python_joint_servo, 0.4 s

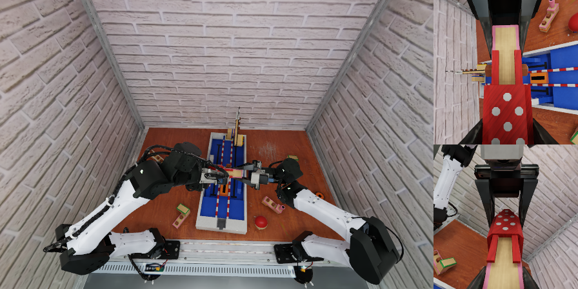R joints 28 69 38 43 -58 -30, 203 -13 330, -2 99 11, 78 -6 63, 31. L joints -51 66 87 -63 -2 56, 198 74 345, 49 -55 -68, -78 7 -62, 46. Camera -118 50 890, 63 1 -78, 2 -100 1
right.servo_j([0.482, 1.210, 0.667, 0.746, -1.020, -0.516])
right.gripper.move(0.031)
left.servo_j([-0.896, 1.156, 1.517, -1.091, -0.043, 0.977])
left.gripper.move(0.046)

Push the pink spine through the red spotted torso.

right.servo_j([0.491, 1.217, 0.669, 0.731, -1.003, -0.527])
right.gripper.move(0.024)
left.servo_j([-0.903, 1.159, 1.518, -1.082, -0.038, 0.975])
left.gripper.move(0.000)
